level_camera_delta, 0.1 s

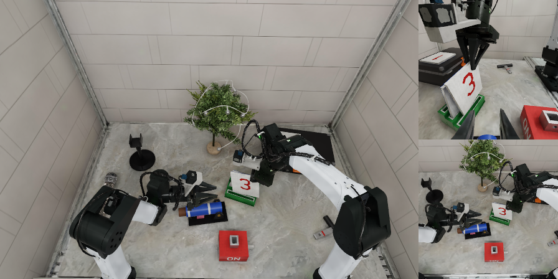R 166 757 459, -33 93 13, -34 1 -94, 9. L 22 751 402, 99 5 10, 10 0 -99, 30. Camera 922, 1 76 65, 100 -1 0

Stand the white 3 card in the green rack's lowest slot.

R496501498500500500491 L500500500500500500501
